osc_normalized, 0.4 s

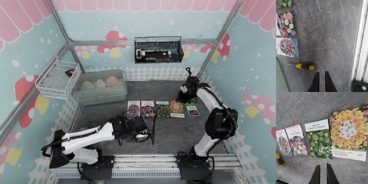R 384 -255 152, 25 35 -90, -18 -90 -40, 11. L 128 69 175, 30 -20 -93, -95 1 -30, 11. Camera -123 55 881, 63 -1 -78, -1 -100 1

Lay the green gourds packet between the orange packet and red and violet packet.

done
